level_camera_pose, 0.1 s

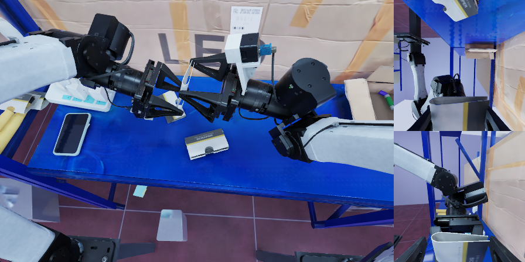R -20 291 267, -96 -17 22, 23 1 97, 78. L -49 365 273, 91 38 -16, 17 2 99, 61. Camera 559, -3 88 47, 100 3 0
R495573317404483522523501597078 L488591318591538484517502599061

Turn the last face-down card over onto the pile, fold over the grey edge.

R495573317404483523523501597073 L489589317592535482519501598045
